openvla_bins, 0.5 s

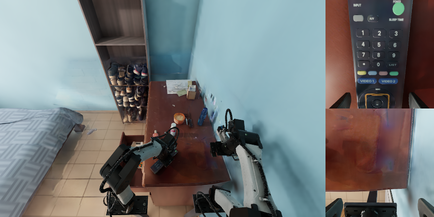R 308 232 665, 0 50 87, 100 -2 1, 92. L 13 332 816, 14 60 79, 69 52 -51, 71. Camera 839, 0 -70 -72

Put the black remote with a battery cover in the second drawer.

128 128 128 128 128 128 251 128 128 128 128 127 127 108
